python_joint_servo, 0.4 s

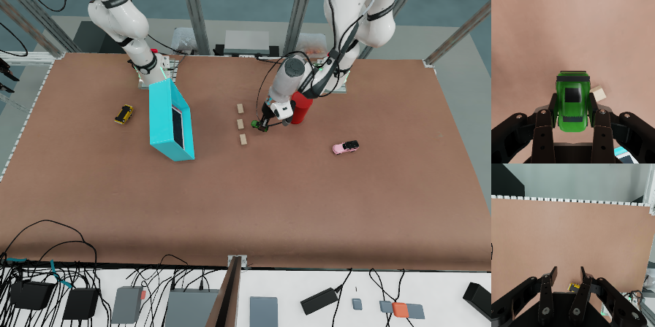R joints -20 -11 -30 -124 -5 115 40, 309 -921 301, 0 0 -100, -100 -2 0, 55. L joints -41 11 -7 -136 -15 159 -108, 365 104 110, 6 -22 -97, 95 -28 12, 38. Camera 840 28 931, -32 0 -95, -2 100 1
right.servo_j([-0.349, -0.184, -0.532, -2.170, -0.079, 2.007, 0.696])
right.gripper.move(0.055)
left.servo_j([-0.710, 0.198, -0.123, -2.380, -0.264, 2.772, -1.886])
left.gripper.move(0.038)

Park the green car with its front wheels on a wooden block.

right.gripper.move(0.054)
left.servo_j([-0.861, 0.280, -0.120, -2.375, -0.337, 2.898, -2.321])
left.gripper.move(0.000)
